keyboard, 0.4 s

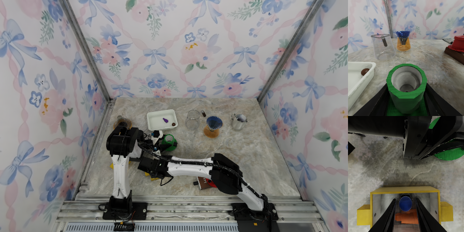R -75 856 324, -12 90 43, 96 0 27, 40. L -28 835 479, 96 9 25, 25 0 -97, 58. Camera 879, 1 78 63, 100 -1 0

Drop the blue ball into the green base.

R> r3 x40 L> x41
